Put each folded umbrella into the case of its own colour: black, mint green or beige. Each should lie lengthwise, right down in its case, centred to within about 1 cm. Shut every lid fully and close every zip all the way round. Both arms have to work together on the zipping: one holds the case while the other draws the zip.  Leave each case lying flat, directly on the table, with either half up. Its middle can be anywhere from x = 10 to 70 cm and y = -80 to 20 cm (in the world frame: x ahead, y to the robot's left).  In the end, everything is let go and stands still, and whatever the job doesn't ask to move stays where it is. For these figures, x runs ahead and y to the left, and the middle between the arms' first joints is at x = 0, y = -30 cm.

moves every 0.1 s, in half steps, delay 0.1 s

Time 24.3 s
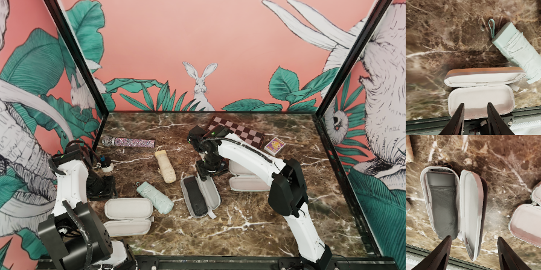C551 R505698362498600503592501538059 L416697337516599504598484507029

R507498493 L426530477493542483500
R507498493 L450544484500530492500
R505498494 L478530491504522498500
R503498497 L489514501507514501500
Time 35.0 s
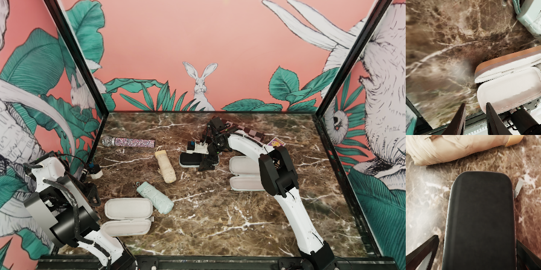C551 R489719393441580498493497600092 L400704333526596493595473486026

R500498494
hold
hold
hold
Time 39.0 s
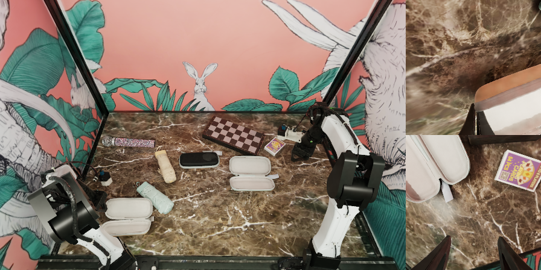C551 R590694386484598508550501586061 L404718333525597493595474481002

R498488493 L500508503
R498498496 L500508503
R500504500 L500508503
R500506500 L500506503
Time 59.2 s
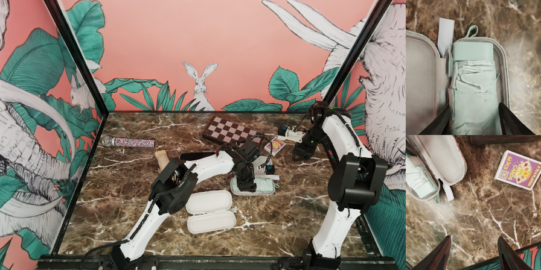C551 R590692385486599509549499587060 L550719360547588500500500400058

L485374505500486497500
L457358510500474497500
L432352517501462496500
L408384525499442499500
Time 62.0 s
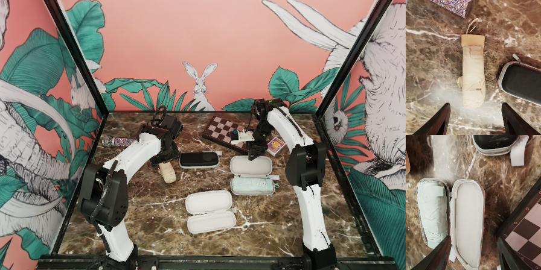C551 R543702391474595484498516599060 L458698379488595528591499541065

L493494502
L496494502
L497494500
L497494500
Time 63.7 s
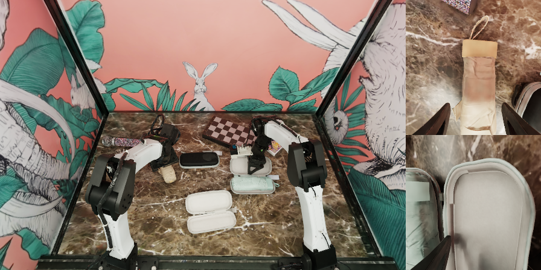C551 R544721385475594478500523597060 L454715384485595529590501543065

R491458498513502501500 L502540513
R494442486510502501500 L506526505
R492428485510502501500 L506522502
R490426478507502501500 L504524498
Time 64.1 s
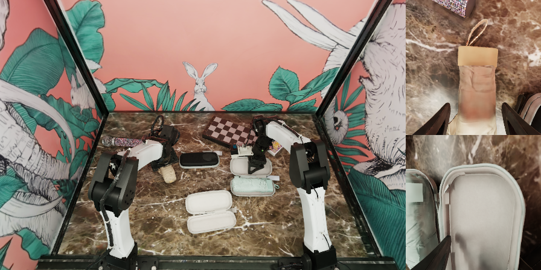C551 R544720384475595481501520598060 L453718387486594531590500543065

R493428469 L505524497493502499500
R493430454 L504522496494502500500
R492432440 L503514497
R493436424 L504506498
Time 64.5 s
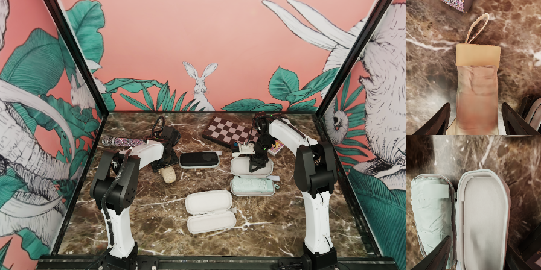C551 R544711381474595484501517599060 L454721386485595529590501543065

R492442418
R491456417
R493464421
R491480425
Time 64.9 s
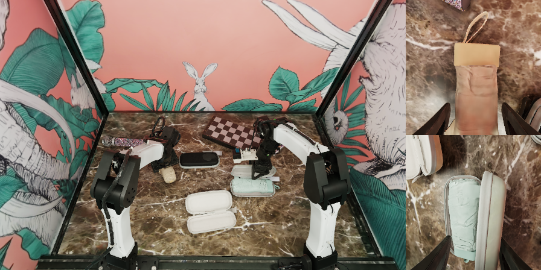C551 R544705368475595482500519598060 L454721386486595529591501542065

R490492433507502501500
R488508444509502502500
R487520454510504504500
R487524475511504502500
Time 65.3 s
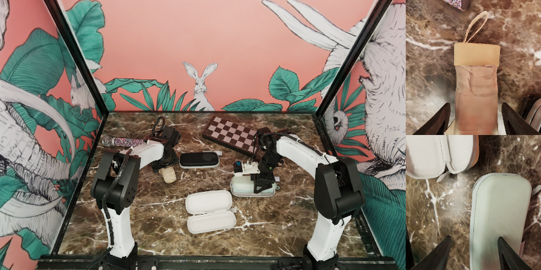C551 R544707354476595479500521598060 L454721386486595529591501542065

R488522492513504504500
R486520509514504505500
R488522513514502505500
R487514515512502505500
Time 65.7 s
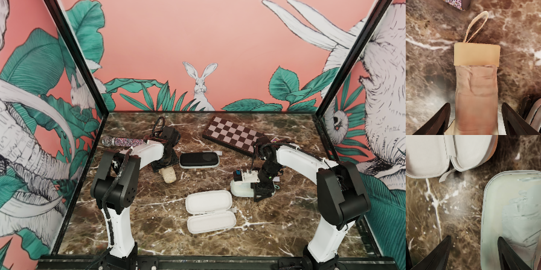C551 R544711349476595480501521598060 L454721386486595529591501542065

R488514513509502502500
R488512513507502501500
R488512513507502501500
R488512513507500501500
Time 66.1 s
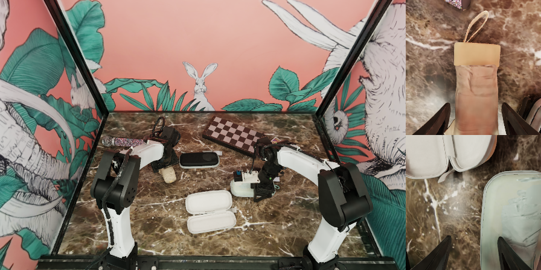C551 R544712349475595481501520598060 L454721386486595529591501542065

R488512513507500501500
R488512513507500501500
R488512513507500501500
R489512512507500501500
R488512513507500501500
R488512513507500501500
R488512513507500501500
R488512513507500501500
R488512513507500501500 L500500500500500500466
R490512515507500501500 L499500501500500500466
R489490512507500501500 L500470500500500500481
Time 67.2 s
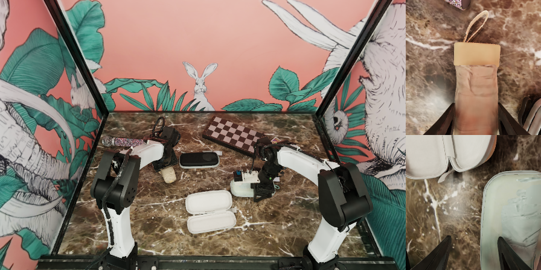C551 R544712349475595481501520598060 L454721386486595529591501542048

R489470512507500501500 L500440500500500500487
R495444506509500505500 L500402500500500500488
R501420501510500509500 L500366506504500498488
R523412480517500526507 L512338495508500497490
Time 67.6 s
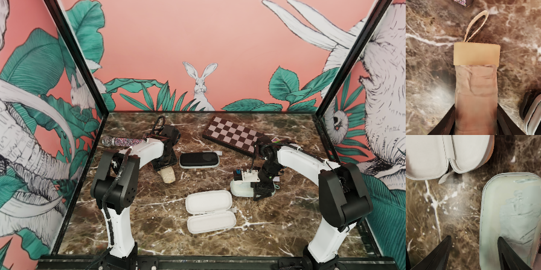C551 R544709350475595482501519598060 L453718385485596524591504542045

R542414465519500541507 L523326477511500497490
R557442451526498558520 L541356445508516497490
R555468444528492568516 L555394423504534498490
R541482448531488570519 L561432410503556500490
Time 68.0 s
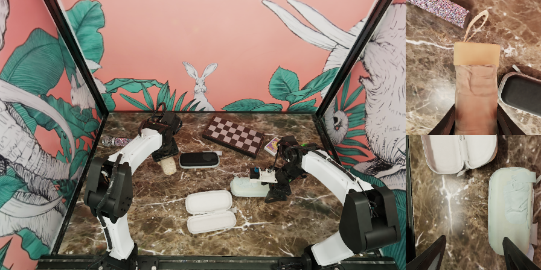C551 R552699346460591490504512599073 L457700384486595528591501540045

R530482463535484569511 L565456406501574499490
R509476484534484549506 L572466404504586498490
R493476493526484531500 L581466409507592495490
R483476498519486517500 L588464413509594492490
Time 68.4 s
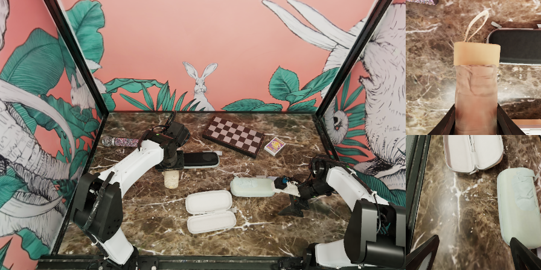C551 R562699338434575499503504600092 L466696369494596527599503511045

R487482499512490511500 L593462417511594491490
R491486498507494507500 L591464415511594491490
R493488496504496504500 L593466414509594490490
R496490496 L591468410509596490490
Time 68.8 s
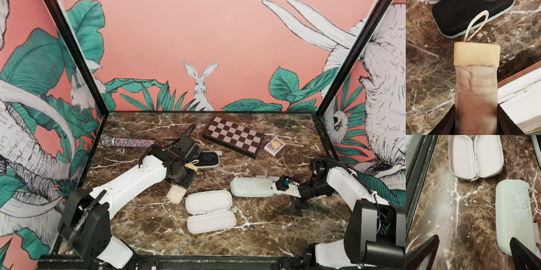C551 R560697337429571500497497600092 L481695351509597524591502459045

R497492497 L591468410509596487490
R499494499 L588470410509594487490
L587470411508594485490
L582476417508590485490
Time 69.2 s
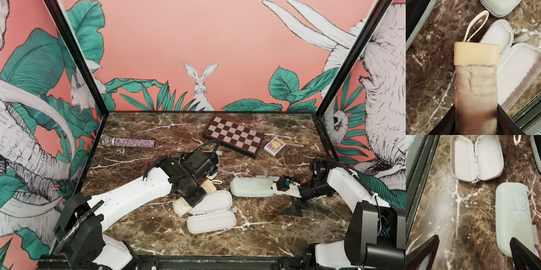C551 R560696337429570500496496600092 L493695335519597517562501422045

L579484420505584486490
L566506438505568486490
L555530453504554487490
L537524474502534489490
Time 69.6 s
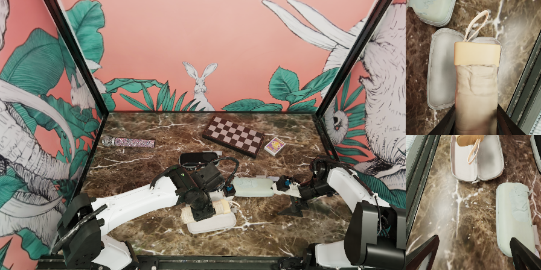C551 R560696337429570500496496600092 L502697323526596508528501404045

L531504490504520487490
L530480500503512484490
L528474501503508484490
L524476497502508486490
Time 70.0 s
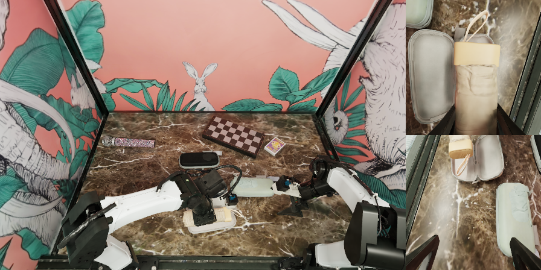C551 R560696337429570500496496600092 L504702321525597506519501402045

L524476497502506486490
L521478497501506487490
L517478499502504489490
L510480501502502491490
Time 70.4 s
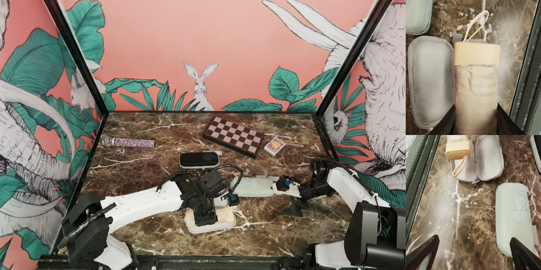C551 R560696337429570500496496600092 L505701321528596504517500401045

L507482504502500494490
L506486502
L503492503
hold
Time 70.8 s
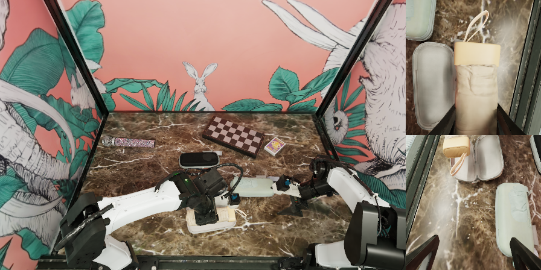C551 R560696337429570500496496600092 L507699321531595505516500401045

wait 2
L499522501
L499544504500502500490
L497564503
L493580502
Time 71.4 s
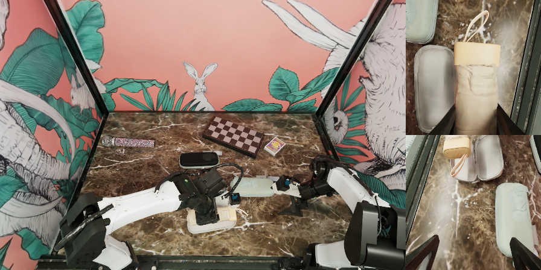C551 R560696337429570500496496600092 L507699321533594506516501401045

L496582499
L500578500
L501572499
L499566499
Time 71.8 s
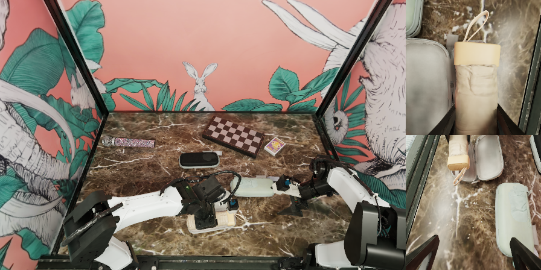C551 R560696337429570500496496600092 L507710320533594505514501401045

L499562499
L496562496
L494552495
L493540493498500506490
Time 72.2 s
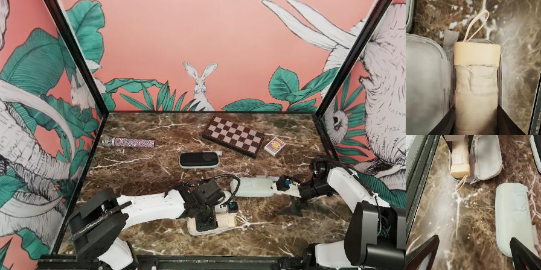C551 R560696337429570500496496600092 L508716321534594506515501401044

L493530493498500506490
L491528495498500506490
L488530495496498507514
L487530494496498507509
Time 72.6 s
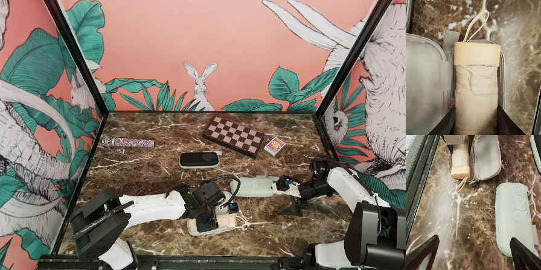C551 R560696337429570500496496600092 L508716321535594506514501401044

L487528494496498507506
L485522492496500507500
L487516494496500507500
L490508496
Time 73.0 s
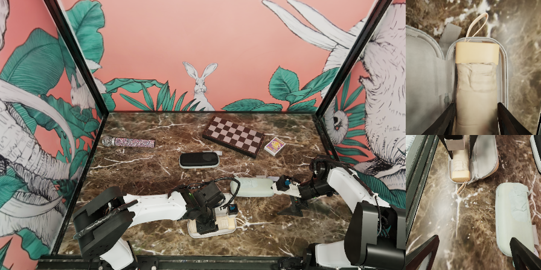C551 R560696337429570500496496600092 L508719321534594506514501401053

L493504496
L493504496
L494502498
L494502498
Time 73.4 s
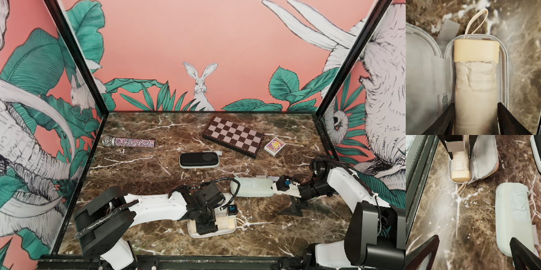C551 R560696337429570500496496600092 L507720320533594505514500401053

L496502499
hold
hold
hold
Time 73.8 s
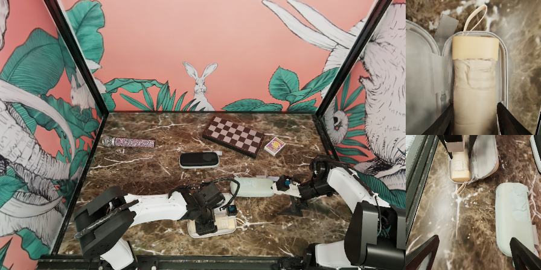C551 R560696337429570500496496600092 L507720320532595505514500401053

L499474501
L499448501
L498404506491500516500
L499366510481502531500
L488382562474504538500
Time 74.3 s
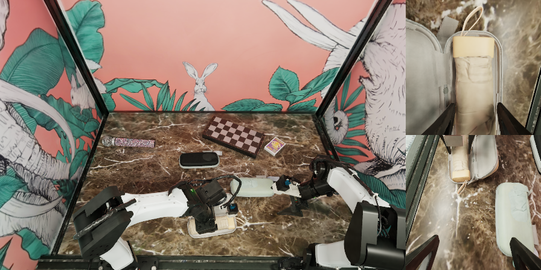C551 R560696337429570500496496600092 L507712321528596502514498401053

L457436596466504550500
L424494601463504553506
L424508582466508547506
L444496533476512530500
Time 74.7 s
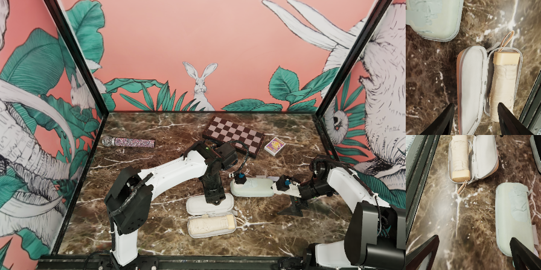C551 R560696337429570500496496600092 L508702340511599492518490402057

L465486503487512518500
L475484486492510509500
L482486490495506506500
L491488498
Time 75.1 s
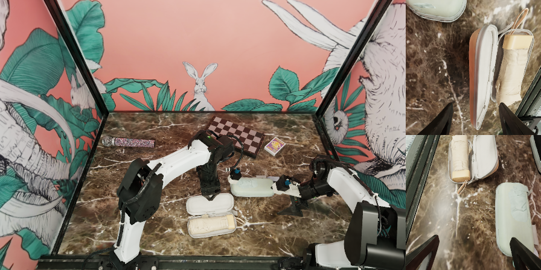C551 R560696337429570500496496600092 L503702343501599484516484403059

L494488500
L496490502
L496496502
hold
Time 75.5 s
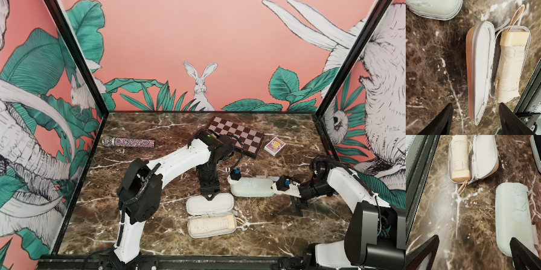C551 R560696337429570500496496600092 L503701342500599483514483402059

hold
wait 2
L498514496
L498528490501496499500
L498550485
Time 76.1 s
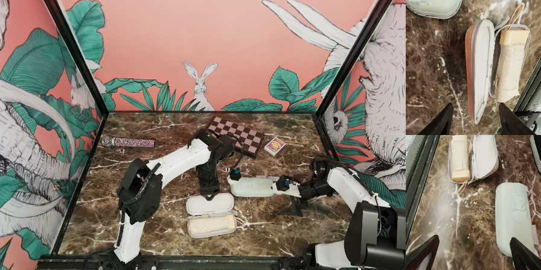C551 R560696337429570500496496600092 L502701342500598483514483402059

L502564483
L509560490507496495500
L518556492509496492500
L518534498508496491500
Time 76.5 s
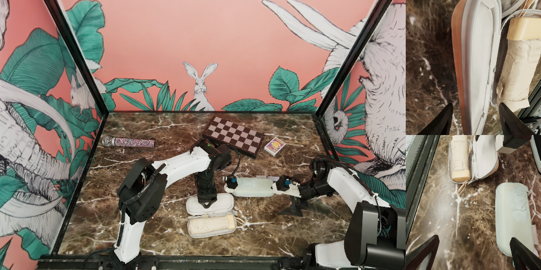C551 R560696337429570500496496600092 L500712339497598480515481403059

L514516502507496493500
L515492492507496493500
L513480474504496496500
L513466453503496497500
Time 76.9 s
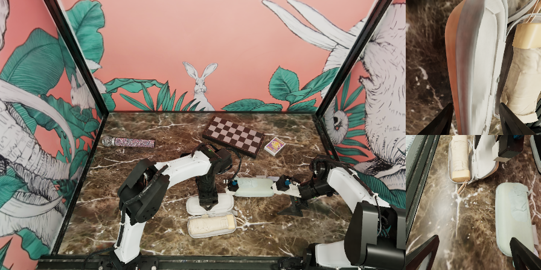C551 R560696337429570500496496600092 L502715338499598482514483403059

L512450441503496497500
L508440434501494496500
L502438429499494499500
L501456418497492500500
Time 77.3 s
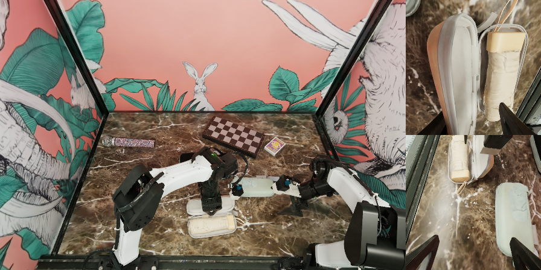C551 R560696337429570500496496600092 L505710332500599485513485402059

L503474409496492502500
L503502406494492500500
L505520410494492500500
L506534430497490497500
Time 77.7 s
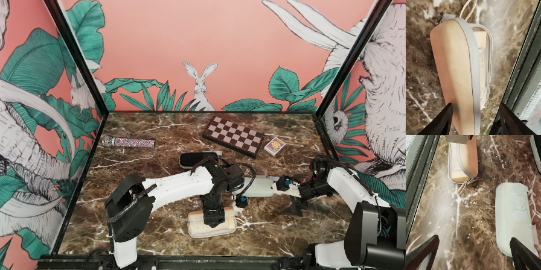C551 R560696337429570500496496600092 L506705320499599485512486402059

L513538450498490493500
L515536471500490492500
L518534486501490490500
L518522492499492489500
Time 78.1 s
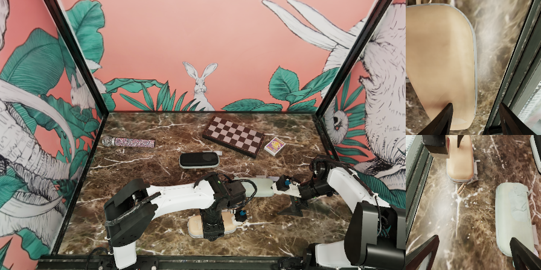C551 R560696337429570500496496600092 L505712311496599484514485402059

L514514494500494492500
L512508492498496493500
L509506492498496493500
L509506492498496493500
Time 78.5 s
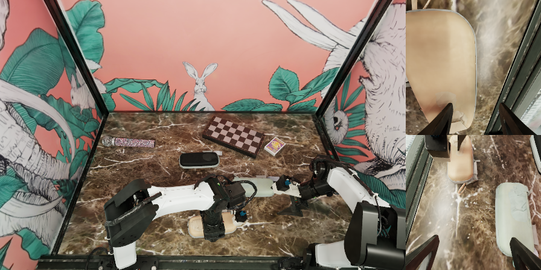C551 R560696337429570500496496600092 L505714311497599484515485402059

L509506492498496493500
L508506491498498493500
L507506493
L507504493
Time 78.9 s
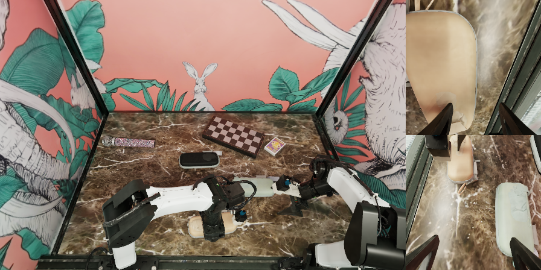C551 R560696337429570500496496600092 L506714311499599485516485402059

L507504493
L505504494
L505504494
L504504493
L505504494
L504504493
L504504493
L505504494
L505504494
L505480494
L504456496
L502422513495514493500
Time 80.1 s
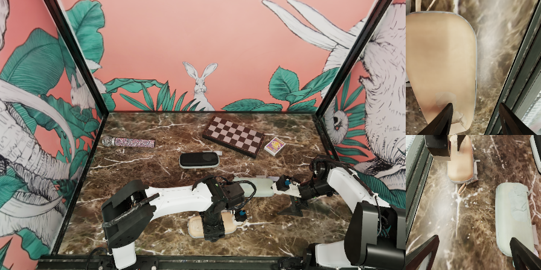C551 R560696337429570500496496600092 L506713310501599485517485403059

L496392537498524487500
L485400556499540480494
L471422565499550477494
L464450559499564475487
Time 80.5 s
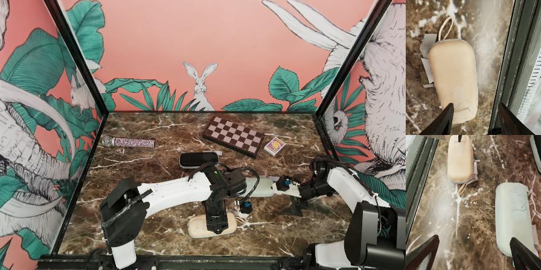C551 R560696337429570500496496600092 L510703316509598482505481402055

L471464554498572472490
R477492493 L478472555498578466485
R453482487 L482480556498578463490
R408480471496498513500 L484496550497580465486
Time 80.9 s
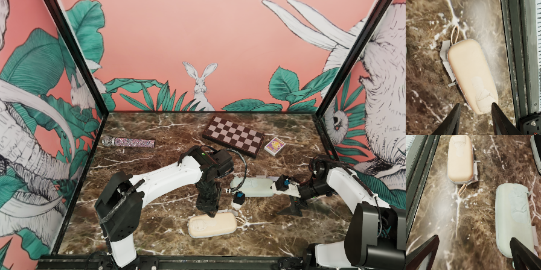C551 R558695337429571500495495600092 L507698325519595477473482405037

R377486460491498525500 L484504542495580463491
R354496456485498535500 L485530538495580463495
R344496465485502541500 L485554538495580461500
R349512478487504542500 L486572528495574463500
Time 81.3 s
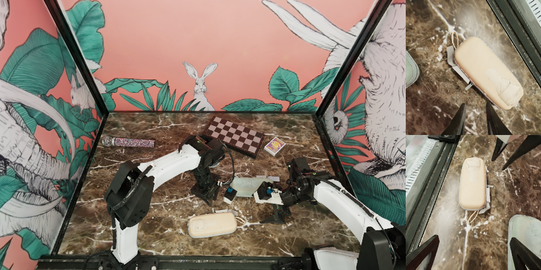C551 R539694327424565492486496599092 L506703333526590466440488421026

R355526489488506543500 L490576523497568465500
R393542509494508537500 L495542514500548473500
R425550524499510531500 L496512507500530482500
R457522534507510525500 L495490506502516489500
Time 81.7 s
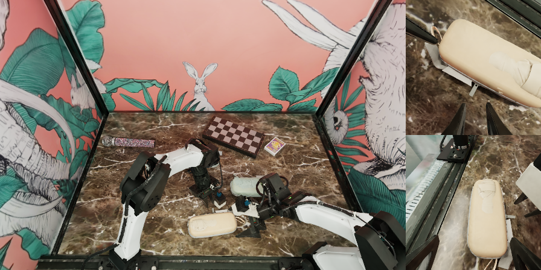C551 R521704320417554484484505599092 L505716336527585456419496442026

R472496531511506521500 L492486503500508494500
R480478522514502518500 L489486503
R487484512508500512500 L487486502
R490492505503500508500 L487486502
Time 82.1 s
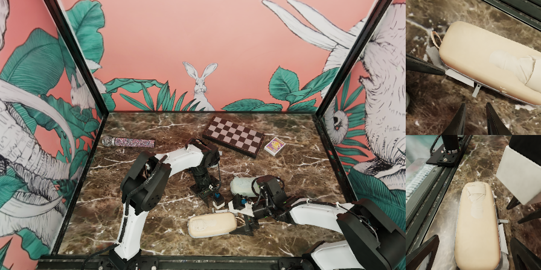C551 R518706323413549489488502599092 L506716336529585456416501446026

R494496500502498507500 L490490499
L491494495
R500502497 L494498495
L497498497
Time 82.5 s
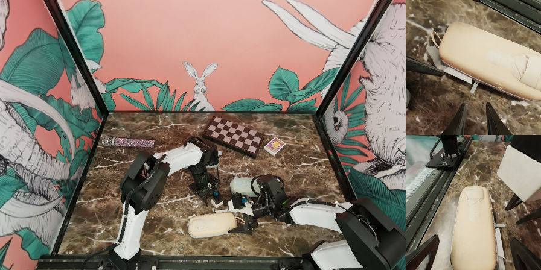C551 R517705324412546490488499599092 L504714336529584455416500446026

hold
hold
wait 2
R503520503500500503500 L503500505
R506538505499498507500 L506500508503498500500
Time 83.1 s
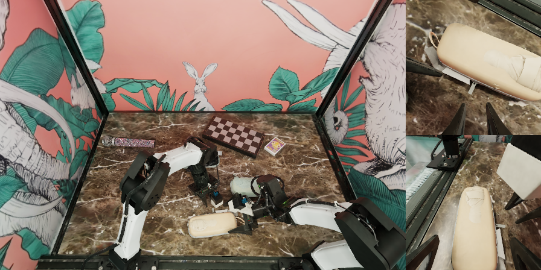C551 R516704324411545489488499599092 L504714336528584454416499446026

R506548505500498506500 L505500510
R501540511505500507500 L505502510504496501500
R494526513512498508500 L505504507
R494526513513498509500 L503504505
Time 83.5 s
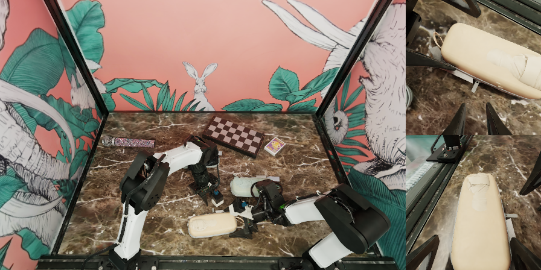C551 R518714323412545486487505599092 L505713337529585455416500446026

R495516512512498508500 L503504505
R498506509509500505500 L503504505
R499498507506500502500 L507518498
R499496507506500502500 L512530492
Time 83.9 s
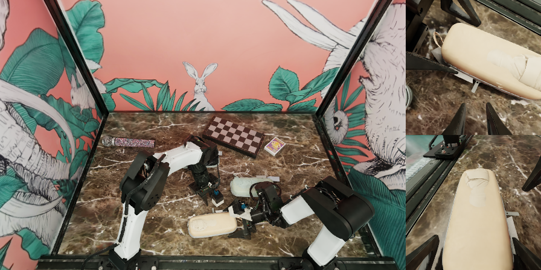C551 R517717323411543487486502599092 L505713337529585455416500446026

R500496506 L513540485
R500498506 L513542479
R502498504 L516542479
L516540479
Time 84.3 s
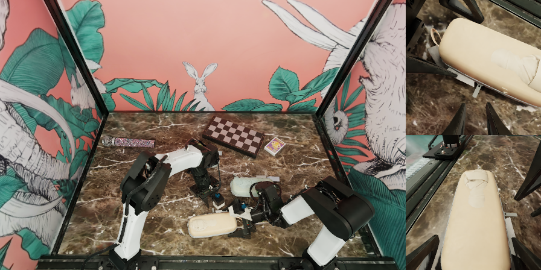C551 R517717324410543488487501599092 L506717336530585457417501445026

R501500501503500500472 L512532487
R500500500500500500472 L509524490
R500500500500500500485 L505518491
R500500500500500500488 L501518490
